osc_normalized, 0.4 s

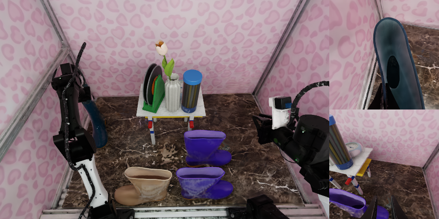R 229 -257 415, 92 19 -34, 20 -98 0, 21. L 495 477 252, 46 22 -86, 25 -96 -11, 4. Camera -119 55 892, 64 1 -77, -1 -100 -2

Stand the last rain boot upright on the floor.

[0.000, 0.000, 0.000, 0.000, 0.000, 0.000, 0.54, -0.006, -0.005, -0.004, -0.001, 0.007, 0.002, 1.00]
